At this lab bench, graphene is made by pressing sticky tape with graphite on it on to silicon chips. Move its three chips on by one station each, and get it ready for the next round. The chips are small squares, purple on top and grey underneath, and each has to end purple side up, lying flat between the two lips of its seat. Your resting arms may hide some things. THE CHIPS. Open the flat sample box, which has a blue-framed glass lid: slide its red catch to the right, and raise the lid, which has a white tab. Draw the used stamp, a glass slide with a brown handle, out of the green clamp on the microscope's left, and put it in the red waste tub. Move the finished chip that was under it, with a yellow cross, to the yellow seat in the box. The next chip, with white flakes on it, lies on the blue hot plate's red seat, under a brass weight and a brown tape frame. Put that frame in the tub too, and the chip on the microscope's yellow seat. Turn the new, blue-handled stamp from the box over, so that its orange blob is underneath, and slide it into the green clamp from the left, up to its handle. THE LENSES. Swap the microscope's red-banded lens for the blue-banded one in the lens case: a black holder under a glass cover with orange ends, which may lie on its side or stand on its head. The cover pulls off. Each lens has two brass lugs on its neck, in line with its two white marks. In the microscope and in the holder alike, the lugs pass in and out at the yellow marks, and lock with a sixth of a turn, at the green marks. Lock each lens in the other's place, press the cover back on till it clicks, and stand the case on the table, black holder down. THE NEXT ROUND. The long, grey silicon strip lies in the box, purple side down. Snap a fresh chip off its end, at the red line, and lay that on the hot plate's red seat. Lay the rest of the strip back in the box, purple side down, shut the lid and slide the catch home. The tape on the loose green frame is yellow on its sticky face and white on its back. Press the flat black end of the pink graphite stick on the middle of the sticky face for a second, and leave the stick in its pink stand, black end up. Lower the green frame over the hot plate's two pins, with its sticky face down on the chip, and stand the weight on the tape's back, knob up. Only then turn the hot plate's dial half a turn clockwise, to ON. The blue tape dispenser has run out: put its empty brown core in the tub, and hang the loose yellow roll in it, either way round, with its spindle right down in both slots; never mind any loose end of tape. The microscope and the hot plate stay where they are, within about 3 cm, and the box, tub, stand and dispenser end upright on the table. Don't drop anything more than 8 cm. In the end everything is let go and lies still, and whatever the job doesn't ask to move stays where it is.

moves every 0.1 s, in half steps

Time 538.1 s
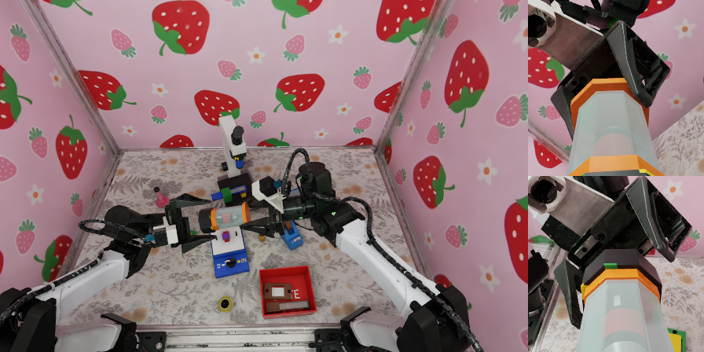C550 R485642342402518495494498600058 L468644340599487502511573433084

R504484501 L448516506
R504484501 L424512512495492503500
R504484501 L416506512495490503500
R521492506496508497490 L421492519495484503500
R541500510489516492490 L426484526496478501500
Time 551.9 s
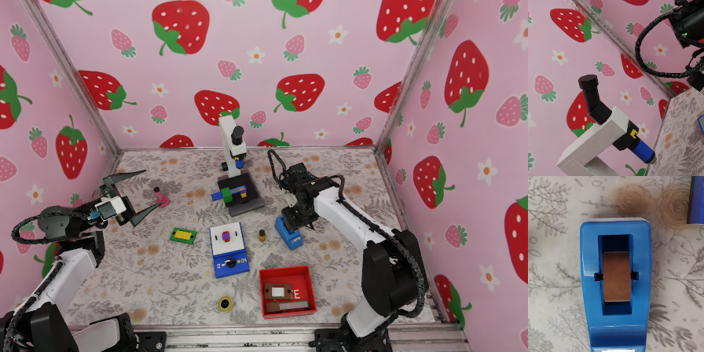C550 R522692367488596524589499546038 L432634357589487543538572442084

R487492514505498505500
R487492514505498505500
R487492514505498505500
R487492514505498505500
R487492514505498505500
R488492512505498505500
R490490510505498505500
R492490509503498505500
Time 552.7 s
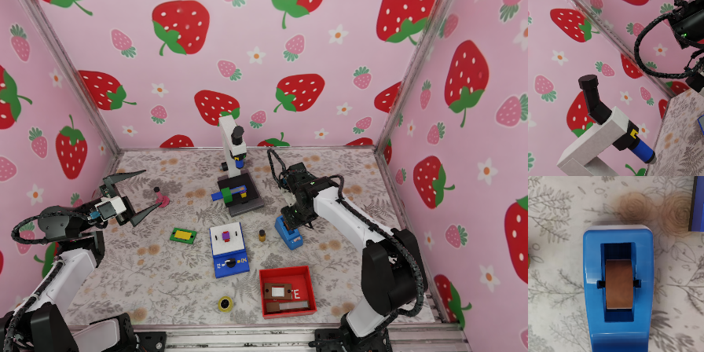C550 R522692368487596525588500547038 L432634357589487543538572442084

R493492507
R495492505
R495492505
R497492506
R497492506
R497492506
R491516517
R485534524
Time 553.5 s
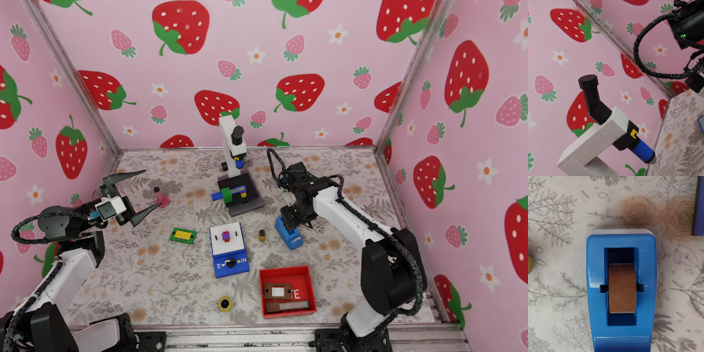C550 R521693369486596526588500547038 L432634357589487543538572442084

R486536522
R488540518
R491538513
R492542509
R495540505
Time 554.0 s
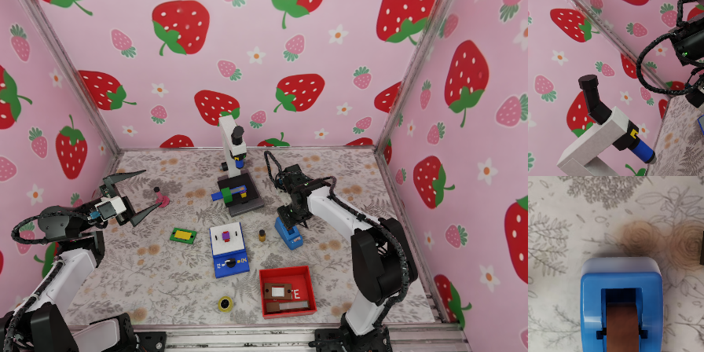C550 R519700373485595527588500547038 L432634357589487543538572442084

R496534501
R498530500
R498526498
R499528494
R499528494
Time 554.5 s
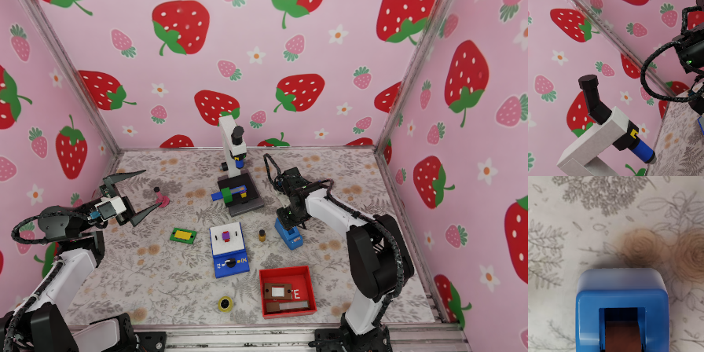C550 R518703374485595527588500547038 L432634357589487543538572442084

R502530492
R502524492
R502518492
R502512492
R502512490
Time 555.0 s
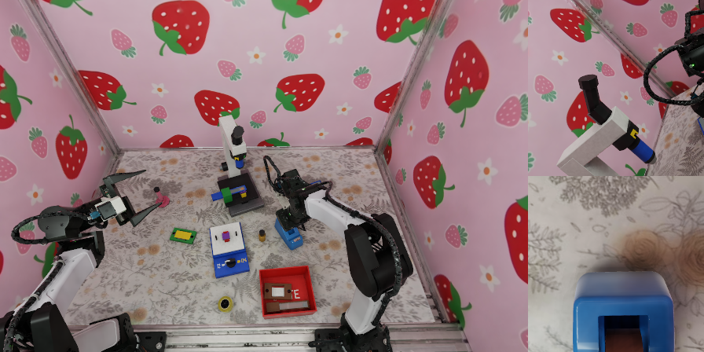C550 R518705374485595528588500547038 L432634357589487543538572442084

R502512490
R502512490
R502512490
R502514490
R502512490
R502512490
R502510492
R502510492
R502510492
R502510492
R503510493
R502508492
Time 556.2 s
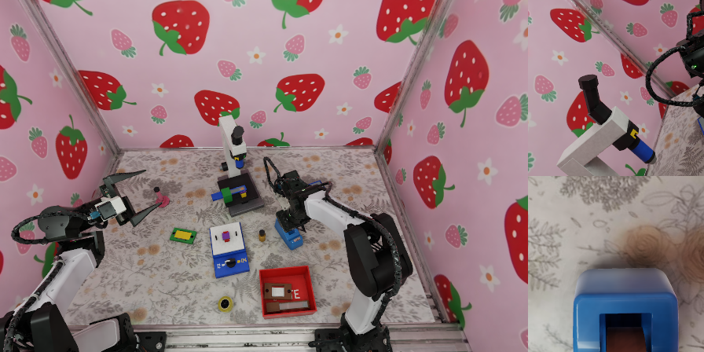C550 R518706374485595527588500547038 L432634357589487543538572442084

R501504496
R501502496
R500502498
R500502498
R502502498
R502502498
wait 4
R502504498
R502504498
hold
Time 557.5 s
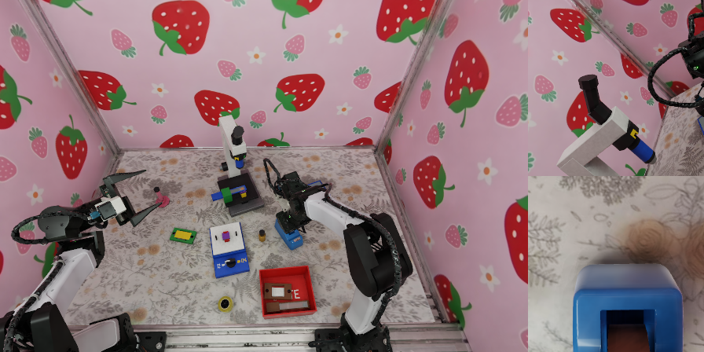C550 R518707373485595526588501547038 L432634357589487543538572442084

hold
hold
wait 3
R502498500502500500493
R500498500502500500493
R500498500502500500486
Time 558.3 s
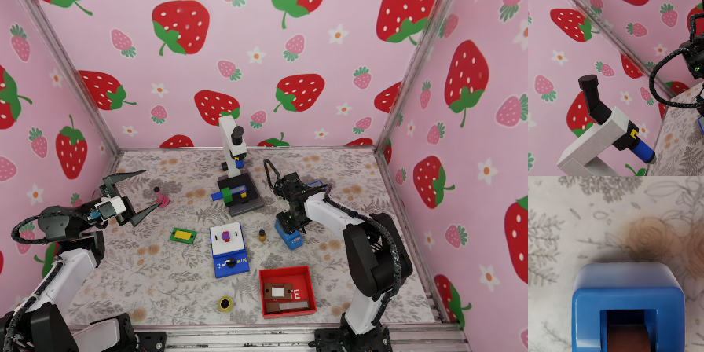C550 R518708373485595526588501547029 L432634357589487543538572442084

R500494502502500500486
R502494502502500500486
R502494502502500500488
R500494502502500500489
R500494502502500500493
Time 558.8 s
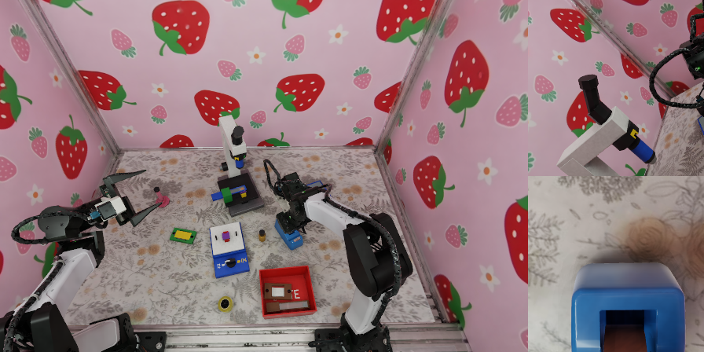C550 R518708373485595526588501547018 L432634357589487543538572442084

R500494502502500500493
R500494502502500500493
R500494502
R500494502
R500494502
R500494502
R500494502
R500494502
R500496502
R500496502
R502496502
R500496502
R500496502
R500494502
R500494502
R502496502
R500494502
R500496502
R500496502
R500494502
R502496502
R500496502
R500496502
R500496502
R502494502
R502496502
R500484502
R498474502
R498460502
R500446502
R500428502
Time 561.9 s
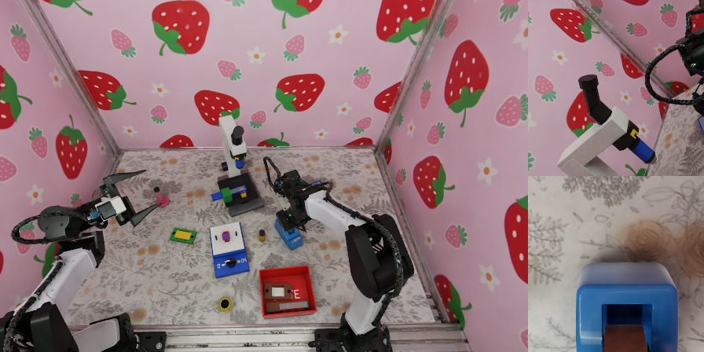C550 R518704373485595526588501547018 L432634357589487543538572442084

R500420500
R501416496
R504416491
R507444487
R507468485494500497490
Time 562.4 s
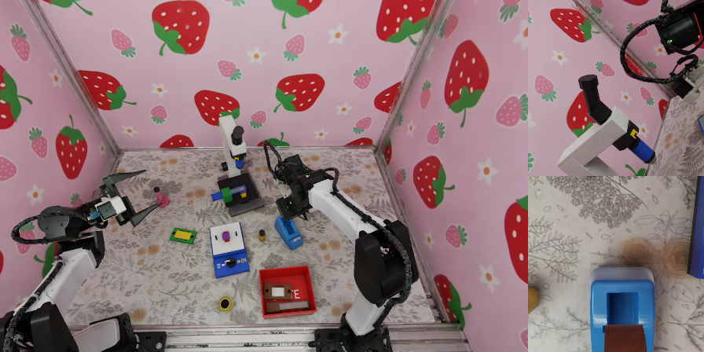C550 R517690375484594529588500547018 L432634357589487543538572442084

R507488485494500497490
R504492489
R503490494
R500490498
R500490498
R500488498
R500488498
R500490498
R500488498
R500488498
R500488498
R500488498
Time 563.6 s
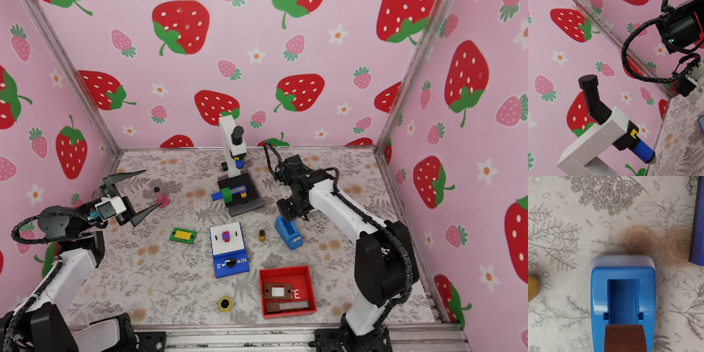C550 R518690373485595526588501547018 L432634357589487543538572442084

R500488498
R500488500
R500490502
R500492502
hold
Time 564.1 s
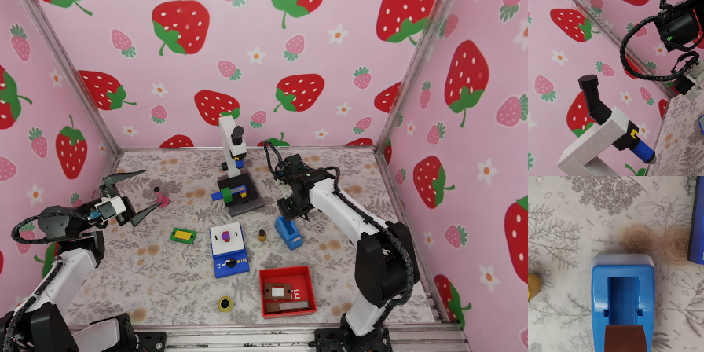C550 R518689373485595527588501547017 L432634357589487543538572442084

hold
hold
R503500472500506500490
R507502442500514500490
R509506420498520500490
R513514413496524497490
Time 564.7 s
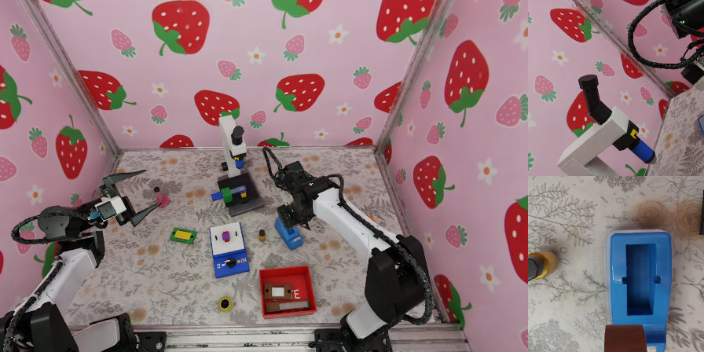C550 R518687366484595528589501545018 L432634357589487543538572442084

R516520416496528497490
R522526419495530495490
R524526415495532495490
R524522415495532495490
R524524417495532495490
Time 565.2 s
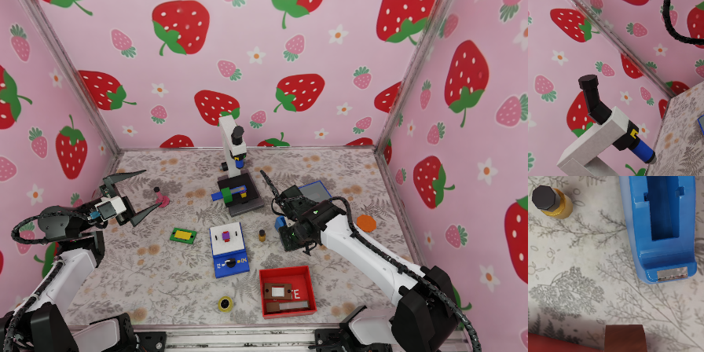C550 R519687347487594530594503533017 L432634357589487543538572442084

R526524415495532495490
R529526414495534493490
R530526418495534493490
R531536424496534491490
R532546431496534491490
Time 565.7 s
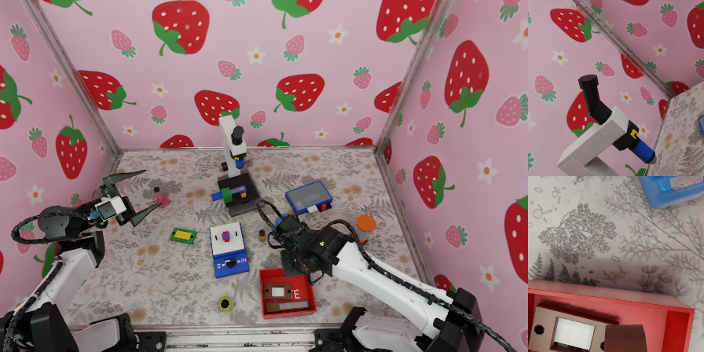C550 R520689330489595531598504521017 L432634357589487543538572442084

R529566453496528489490
R527574477498524491490
R521560498500518492490
R511550508503512494490
R504544513505508497490
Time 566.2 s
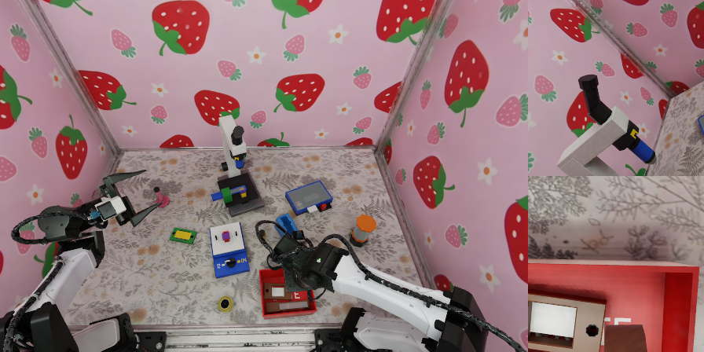C550 R522698324494596528599503513017 L432634357589487543538572442084

R504550511505506495490
R507548507503506494490
R506536509503506494490
R507532507503504494490
R509534508503504494490
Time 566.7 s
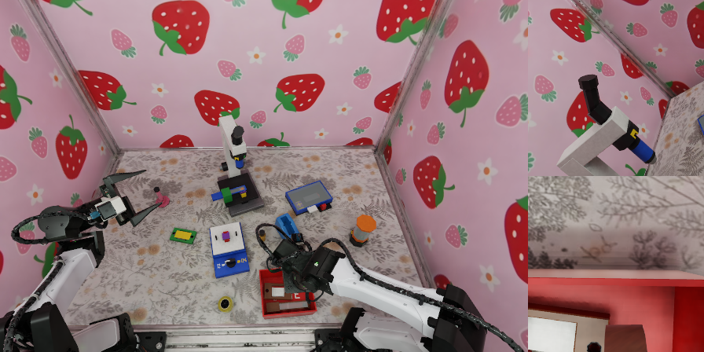C550 R522702325493595529599504512017 L432634357589487543538572442084

R511534504502504492490
R511536504502504492490
R511536504502504492490
R511534504502504492490
R511528504502504492490
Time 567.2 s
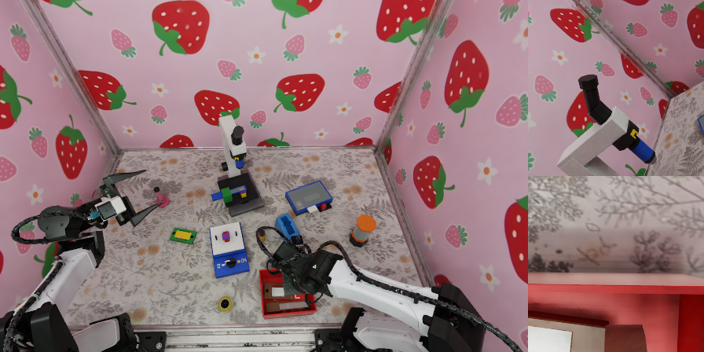C550 R522705325493595529599504512017 L432634357589487543538572442084

R511522504502504492490
R514522503502504492490
R516522503500504490490
R516522501500504490490
R516522501500504490490
